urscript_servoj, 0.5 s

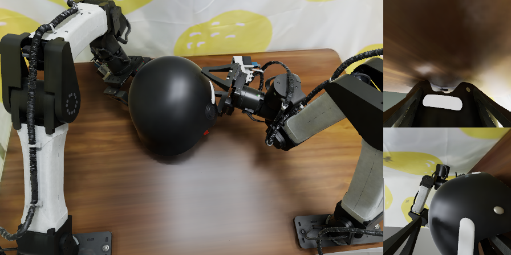R joints 28 115 34 84 -36 90, 342 -21 137, 44 90 3, 3 2 -100, 94. L joints -13 139 115 -79 27 -67, 391 146 35, -29 -39 -87, 83 -55 -3, 94. Camera -31 60 674, 43 -7 -90, -8 -100 4
servoj([0.4814, 2.0123, 0.5898, 1.4623, -0.6346, 1.5741]) # right
rq_move(0) # right
servoj([-0.2224, 2.4185, 2.0052, -1.3764, 0.4643, -1.1628]) # left
rq_move(0) # left

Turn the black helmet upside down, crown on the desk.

servoj([0.5463, 2.0417, 0.7129, 1.4728, -0.5653, 1.6494]) # right
rq_move(40) # right
servoj([-0.1859, 2.3502, 2.1033, -1.4371, 0.2273, -1.1479]) # left
